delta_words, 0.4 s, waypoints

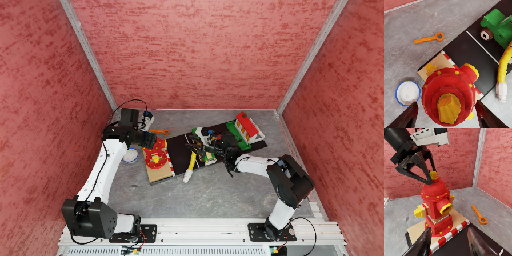R -5 672 462, -95 4 30, 30 1 95, 46. L -195 655 466, 19 82 54, 94 0 -34, 71. Camera 886, 1 78 63, 100 -1 0

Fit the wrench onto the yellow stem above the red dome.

R right 0 tipaway 0 L right 8 up 23 away 26 ccw 9 close 1
